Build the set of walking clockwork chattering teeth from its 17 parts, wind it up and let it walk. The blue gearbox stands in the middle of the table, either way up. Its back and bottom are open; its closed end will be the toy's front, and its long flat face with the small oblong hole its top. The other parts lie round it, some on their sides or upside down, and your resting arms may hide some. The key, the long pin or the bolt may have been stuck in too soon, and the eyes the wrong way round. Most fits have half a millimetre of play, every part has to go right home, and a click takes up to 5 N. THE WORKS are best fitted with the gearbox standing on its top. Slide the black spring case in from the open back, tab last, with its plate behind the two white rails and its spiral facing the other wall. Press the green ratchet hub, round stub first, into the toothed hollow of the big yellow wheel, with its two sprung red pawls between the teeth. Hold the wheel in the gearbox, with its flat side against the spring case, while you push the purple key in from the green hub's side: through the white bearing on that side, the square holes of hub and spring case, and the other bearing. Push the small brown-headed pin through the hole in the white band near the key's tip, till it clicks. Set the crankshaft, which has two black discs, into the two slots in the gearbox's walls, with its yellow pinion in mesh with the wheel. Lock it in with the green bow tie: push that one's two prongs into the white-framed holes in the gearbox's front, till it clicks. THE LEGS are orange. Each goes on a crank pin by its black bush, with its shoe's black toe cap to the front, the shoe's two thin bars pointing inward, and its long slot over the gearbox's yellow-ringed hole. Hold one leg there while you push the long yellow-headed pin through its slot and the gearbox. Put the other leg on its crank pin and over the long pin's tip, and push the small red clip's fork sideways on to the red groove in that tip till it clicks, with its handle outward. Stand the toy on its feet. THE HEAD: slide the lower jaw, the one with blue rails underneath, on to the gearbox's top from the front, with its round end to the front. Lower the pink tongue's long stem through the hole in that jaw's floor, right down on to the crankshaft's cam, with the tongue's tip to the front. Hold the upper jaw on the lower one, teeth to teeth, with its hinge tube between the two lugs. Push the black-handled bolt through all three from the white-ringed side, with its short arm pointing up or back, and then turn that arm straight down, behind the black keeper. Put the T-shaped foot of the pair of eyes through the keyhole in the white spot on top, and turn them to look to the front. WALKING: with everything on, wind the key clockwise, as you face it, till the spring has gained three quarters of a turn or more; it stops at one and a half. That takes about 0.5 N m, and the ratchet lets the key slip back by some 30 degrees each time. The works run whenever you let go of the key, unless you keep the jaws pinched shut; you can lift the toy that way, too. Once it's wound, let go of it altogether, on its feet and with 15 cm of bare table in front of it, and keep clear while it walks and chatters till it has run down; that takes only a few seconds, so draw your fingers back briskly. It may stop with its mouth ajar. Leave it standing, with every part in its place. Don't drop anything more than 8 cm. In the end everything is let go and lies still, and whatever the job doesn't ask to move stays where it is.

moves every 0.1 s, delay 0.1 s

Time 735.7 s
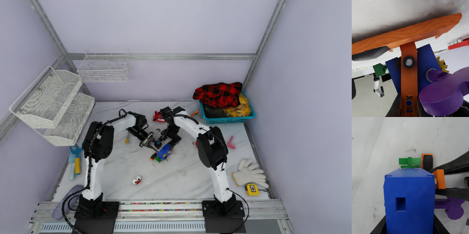C552 R488704351473593476426496568046 L476704348573549452565472570019

R501504500 L499506502
R501503500 L500506502
R502503500 L500505502
R501502500 L500505501
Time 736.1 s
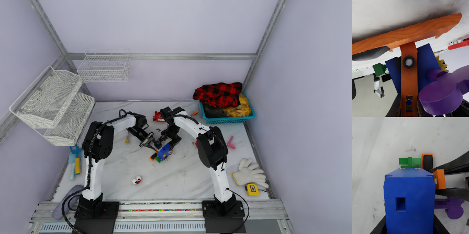C552 R488704351473593476426496568046 L476705348573550453565471570019

R501502500 L500504501
L500504501
L500504500
L500503500
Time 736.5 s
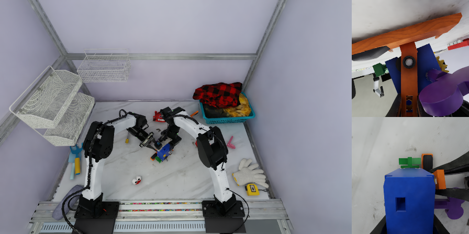C552 R488705351474594476426496568046 L476705348573549452565471571019

L499503501
L499503501
L499503501
L499503500
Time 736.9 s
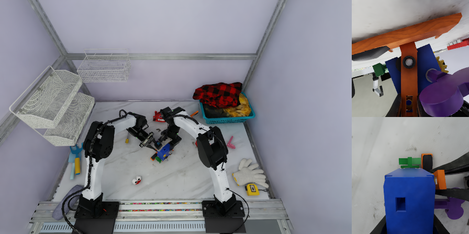C552 R489705351474594476426497568046 L476705348574548452564472571019

L499503501
L499503501
L499503501
L499503501
L499502501
L499502501
L499502501501501502514
L499502501501501501512
L499502501501500501511
L501494500
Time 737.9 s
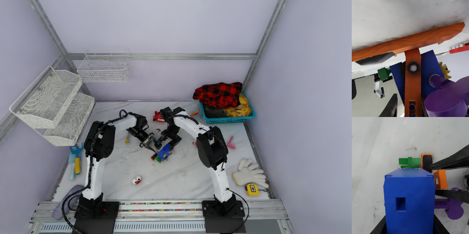C552 R489705351474594477426497568046 L476708348571551452566473570030

L502491499
L502490498
L502490498
L502490499
L502491499
L502491499
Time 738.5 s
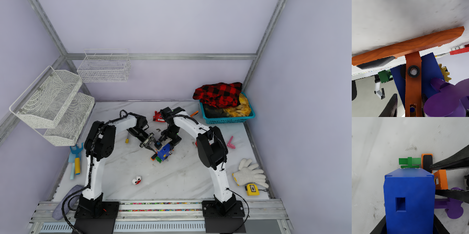C552 R489705351474594476426497568046 L476708349571551452566473570030

L502492499
L501493500
L501496500
hold
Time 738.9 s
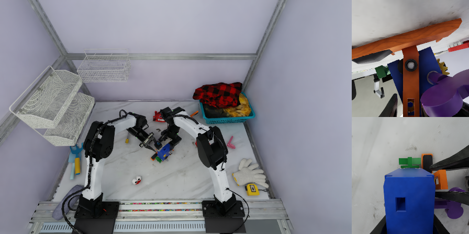C552 R489705351474594476426497568046 L476706349573550453565471570030

hold
hold
L492496504
L484491509
L478489513503501502500
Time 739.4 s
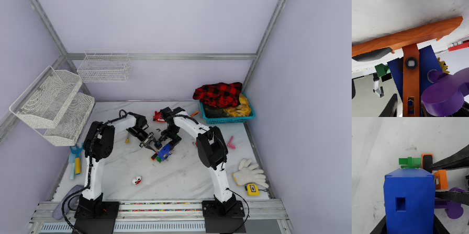C552 R489705351474594476426497568046 L476705348573549452565472571030

L472491517506502503500
L468501513511505506500
L465508510516507509500
L462513510521509512500
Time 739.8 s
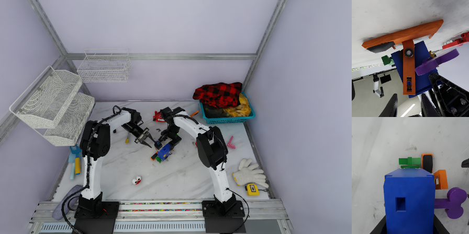C552 R489705351474594476426497568046 L469701353573552455564470570030

L459512511525509513500
L457513513527510514500
L457516516528510514500
L457519518529510515500
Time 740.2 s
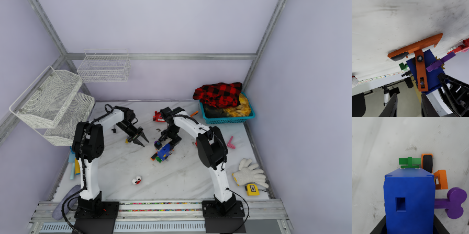C552 R489705351474594476426497568046 L458702355566566463571464561030

L457520519529510515500
L456519521530510515500
L456517524531510515500
L455516525531510515500
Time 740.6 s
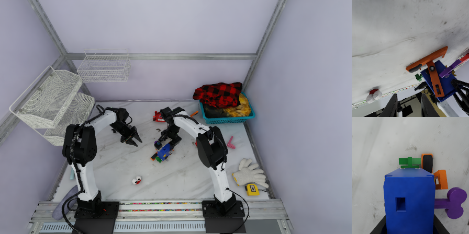C552 R489705351474594476426497568046 L447705357556579475578459547030

L455516526531510516500
L455515528531510516500
L457514528530510516500
L467510526525508513500
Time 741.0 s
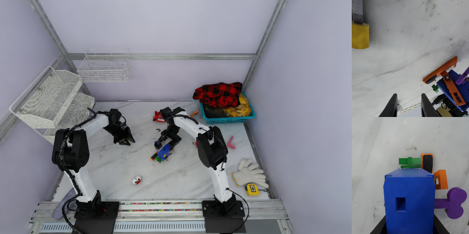C552 R489705351474594476426497568046 L435709360547588492585458533030

L470508526523507512500
L473507525521507511500
L473507524520506511500
L475505523518505511500
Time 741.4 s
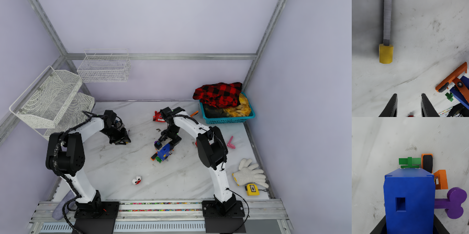C552 R489705351474594476426497568046 L429711363541591503589460522030

L481503521515504509500
L482502520514504508500
L482502519513504508500
L481503518513503508500
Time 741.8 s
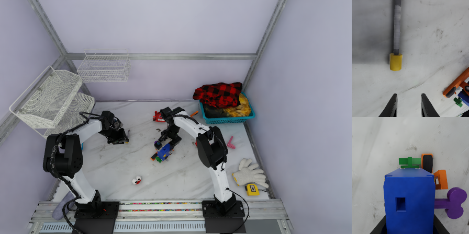C552 R489705351474594476426497568046 L425712364538592510591461517030

L481502518514503509500
L481502518514503509500
L483500519513503508500
L485499519511502507500
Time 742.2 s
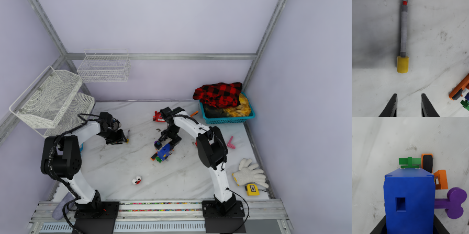C552 R489705351474594476426497568046 L423713365536592514592462513030

L488499517509502507500
L489500515508502506500
L490500514508502506500
L490500514508501506500
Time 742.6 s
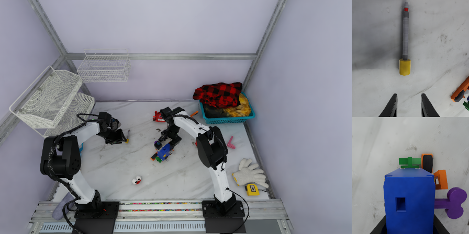C552 R489705351474594476426497568046 L422713366535592516592463511030

L491500513506501505500
L494499509504500504500
L496499506503500502500
L499499504
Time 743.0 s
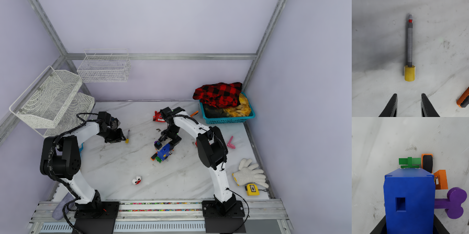C552 R489705351474594476426497568046 L420713368531593521594467508030

L500499502
hold
hold
hold
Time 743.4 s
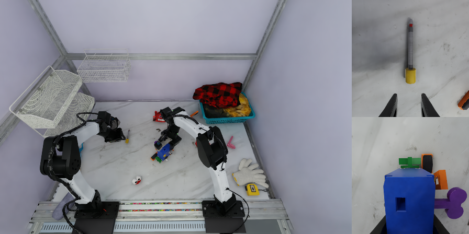C552 R489705351474594476426497568046 L419713369530593522594467508030

L504507502501500503500
L507514503501500506500
L508515503501500506500
L509518502500500504500
L506520502
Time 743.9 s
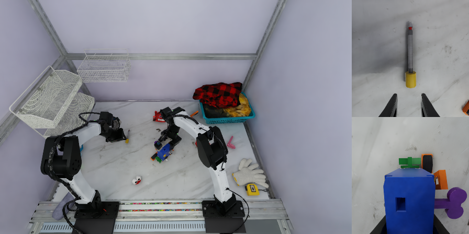C552 R489705351474594476426497568046 L420714371527593525596471505030

L505522502
L505524500497499501500
L505521499497499501500
L506520498496499501500
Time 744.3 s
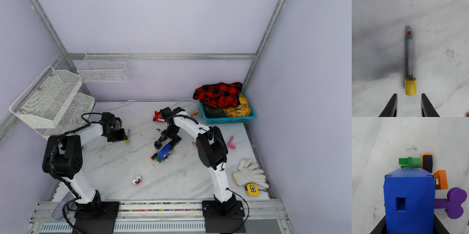C552 R489705351474594476426497568046 L421717372525593527596473505030

L506520498496499500500
L506522498496499500500
L506522498496499500500
L505519497496499500500
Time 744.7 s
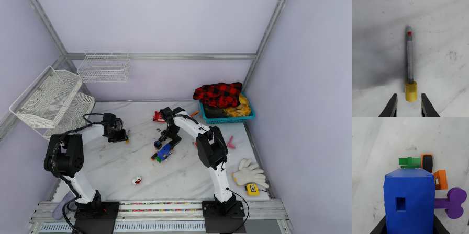C552 R489705351474594476426497568046 L421719373525593527596473505030

L505516496496499500500
L504514496496499500500
L504514495496499500500
L504514495496499500500
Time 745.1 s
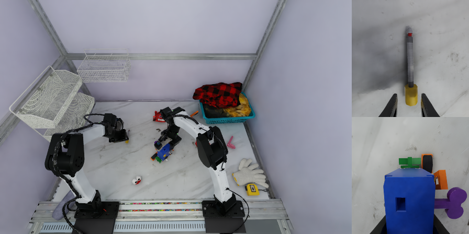C552 R489705351474594476426497568046 L421720373524593527596473505030

L505514494496499500500
L504513494496499500500
L502508496497499500500
L500503500
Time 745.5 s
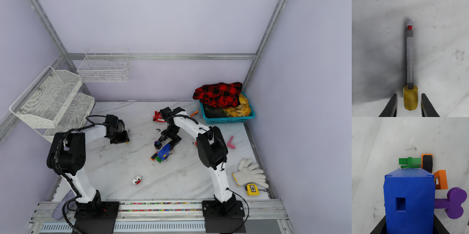C552 R489705351474594476426497568046 L423723372524594525596474506030

hold
hold
L500500501500500500469
L500500501500500500469
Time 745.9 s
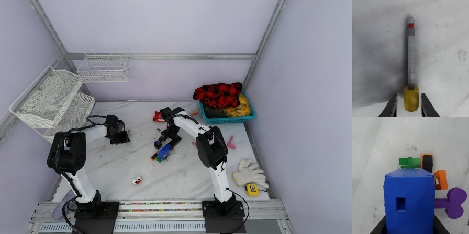C552 R489705351474594476426497568046 L423723372524594524596473507024

L500499501500500500482
L500499500500500500482
L500499500500500500482
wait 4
R501498499500505500490 L500489500
R502495499500511500490 L500479500
R503498498500516500490 L501474500503503501490
R503500497501519500490 L503470502507506502490
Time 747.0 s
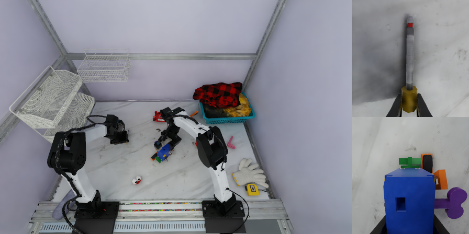C552 R489706351474594476429498571046 L422723371524594523596474507018

R502497498502515501490 L506472504514510504490
R501495501502510501490 L509475506519514505490
R500495503502506501490 L510481505522517506490
R500495502503504501490 L510485507523519507490
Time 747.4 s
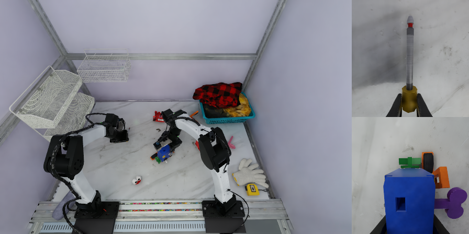C552 R489706349472594478438500578046 L424718371523593528597476498018

R500495502503503501490 L510484511525520508490
R500495502503502501490 L510481515528520508490
R500495502503502501490 L511479516529520508490
R500495502503501501490 L511478516530520508490
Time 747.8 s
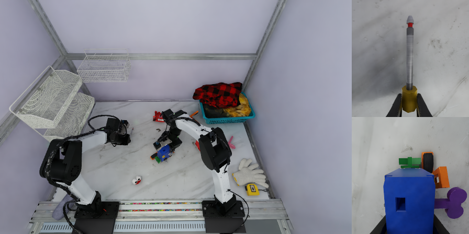C552 R489706349471594479440499580046 L427718370523589539596484478018

R500496502 L511476517530520508490
R500497502 L511475518530520507490
L512474518531520507490
L513473518531521507490
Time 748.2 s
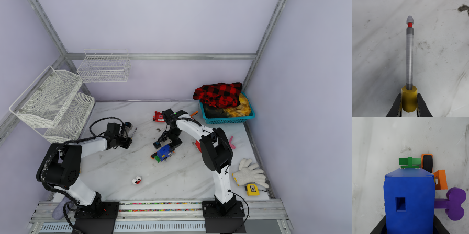C552 R489705349470594481441498580046 L430718370526582550591496459018

L515472516531521507490
L516470517532522506490
L517469516533522506490
L517468516533522506490
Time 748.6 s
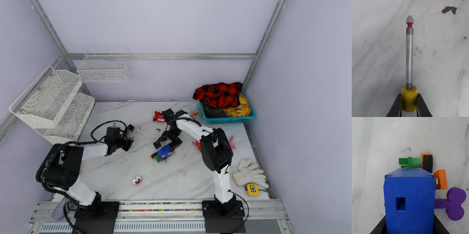C552 R489705349471594481441498580046 L432718372530574560582512445018

L518468515533522506490
L519469514532523506490
L519472512531523506490
L518476510530523506490
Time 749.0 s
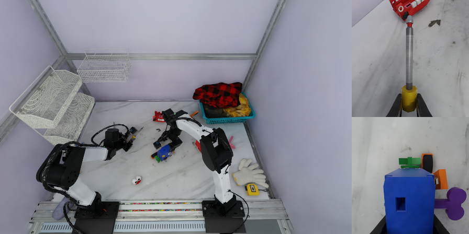C552 R489705349471594481441498580046 L435714374538561569570530435018

L517477508530522506490
L517476508530522506490
L517474507531522506490
L516473507531522506490
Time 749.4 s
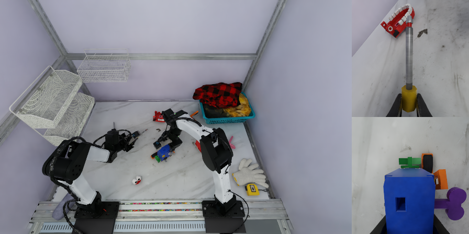C552 R489705349471594481441498580046 L440714375549551571554546430018

L514473506531522506490
L514473505531522507490
L514474504531522507490
L515474503531522506490
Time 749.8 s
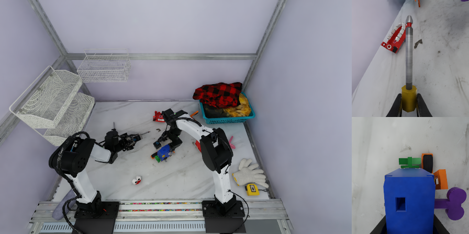C552 R489705349471594481441498580046 L444713376559540570538563432018

L515473504532522506490
L515471505532522506490
L515469506533522506490
L514470504533522506490
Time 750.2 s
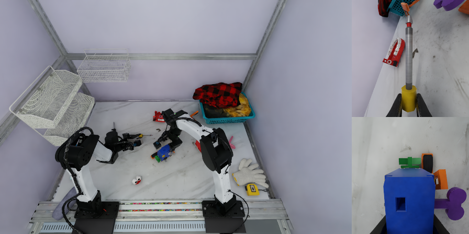C552 R489705349471594481441498580046 L447712376570531565521577440018

L513473502532522506490
L513476501531522507490
L513477500530522507490
L513479499530522507490
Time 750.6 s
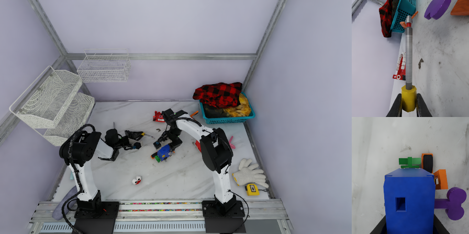C552 R489705349471594481441498580046 L451709378580521556507590457018

L512482498528522506490
L511485497527521506490
L511486494524519506490
L511489491521517505490
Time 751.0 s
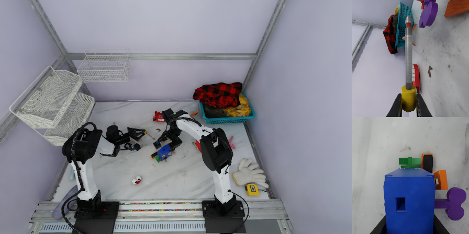C552 R489705350471594481441498580046 L455705379588515545495598479018

L510492487515513504490
L509495487510509502490
L508496487506506501490
L508496486504505500490
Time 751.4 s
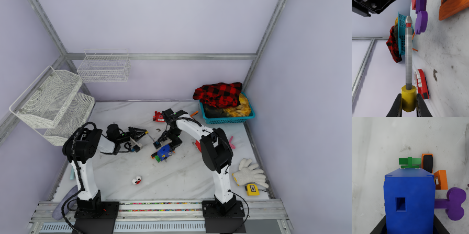C552 R489705350471594481441498580046 L456704378591513539489599491018

L509496485504504500490
L508494485504504499490
L506492489505503499490
L503490493506502499490
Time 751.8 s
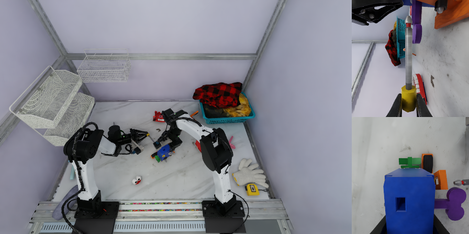C552 R489705350471594481441498580046 L458706375592514536489599491018

L501490496505502499490
L501490496505502499490
L501491496504502499490
L501491496504501499490
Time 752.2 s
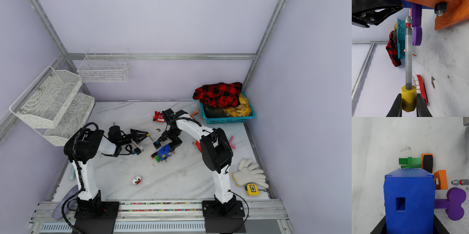C552 R489705350471594481441498580046 L459705374592513536489599492018

L501491496504501499490
L501492497503501499490
L501492498503501499490
L501493499
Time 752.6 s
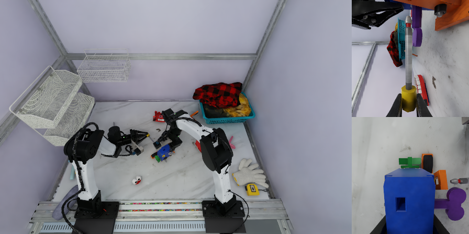C552 R489705350471594481441498580046 L459705374592512536489599494018

L501495499
L501498499
hold
hold
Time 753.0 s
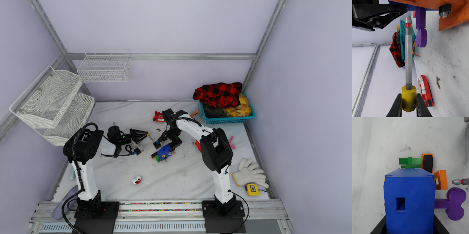C552 R489705350471594481441498580046 L459703373593511536490599496018

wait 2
L501501498499501500490
L503501495499502500490
L505501493499503500490
L507501492500503500490
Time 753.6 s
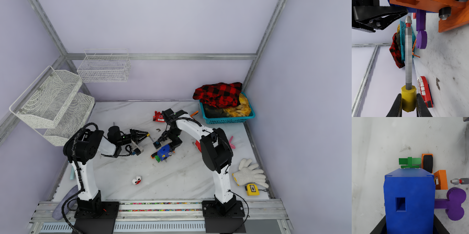C552 R489705350471594481441498580046 L460703373593511535490599496018

L505501495
L503501497
L501500499
L501500498
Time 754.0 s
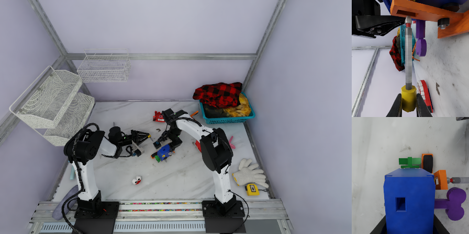C552 R489705350471594481441498580046 L461703371594511533490599496018

L502500497
L502500497
R499500501 L503500497500501500490
R498499503501501501490 L503501496
